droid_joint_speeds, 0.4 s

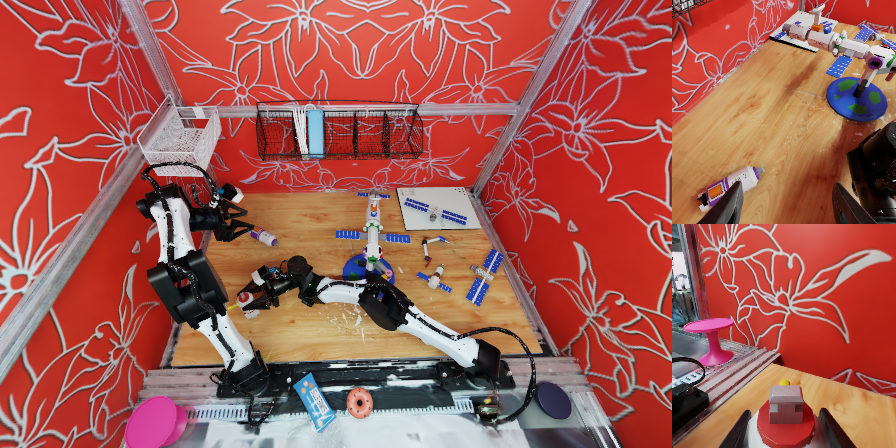R joints 62 168 130 47 -57 7, 197 351 102, -47 88 9, 88 48 1, 46. L joints 29 107 103 -86 60 90, 372 338 263, 42 -76 -50, -88 -47 -2, 61. Camera -148 96 863, 64 -2 -77, -3 -100 1

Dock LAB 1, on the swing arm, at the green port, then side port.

[-0.06, -0.54, -0.58, -0.18, 0.04, -0.12, 1.00, 0.00, 0.00, 0.00, 0.00, 0.00, 0.00, 0.34]
